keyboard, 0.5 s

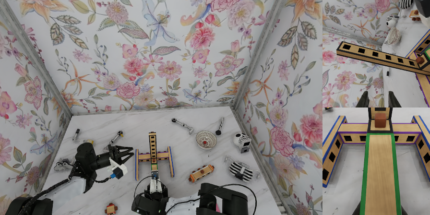R -48 831 302, -9 52 85, 100 3 9, 31. L -152 672 380, 91 10 39, 3 94 -33, 27. Camera 866, -2 72 70, 100 2 0

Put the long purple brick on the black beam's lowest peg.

R> a1 r4 s5 k1 q1 x31
